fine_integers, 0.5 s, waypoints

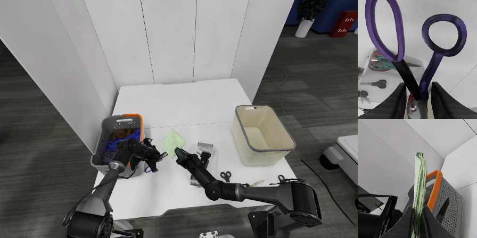R 290 60 323, 83 56 -3, 34 -53 -78, 6. L 310 162 247, 27 -40 -87, 95 28 16, 26. Camera -94 70 936, 69 -3 -73, -7 -100 -3
29028,5983,32338,-17384,2549,-12533,636,30967,16217,24691,16290,20935,-2192,2622

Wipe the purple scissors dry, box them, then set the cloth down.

28789,6143,28792,-17319,2654,-12470,0,30967,16217,24691,16303,20928,-2187,0
